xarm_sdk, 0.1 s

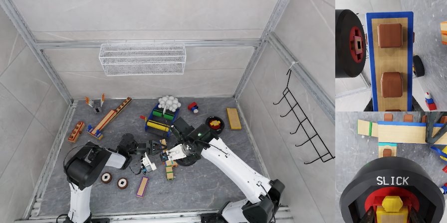R 246 -139 211, 27 1 -96, 92 28 26, 39. L 313 -48 122, 0 -100 -2, 25 2 -97, 31. Camera -67 -30 912, 61 -4 -79, -5 -100 2
right.set_servo_cartesian([245.9, -138.6, 211.3, 164.8, 3.5, 105.7])
right.set_gripper_position(364)
left.set_servo_cartesian([312.5, -47.8, 122.2, -91.3, 14.7, 179.4])
left.set_gripper_position(293)

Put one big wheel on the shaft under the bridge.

right.set_servo_cartesian([238.2, -114.9, 200.9, 165.0, 2.4, 103.8])
right.set_gripper_position(0)
left.set_servo_cartesian([312.5, -47.7, 122.0, -91.4, 14.6, 179.4])
left.set_gripper_position(0)
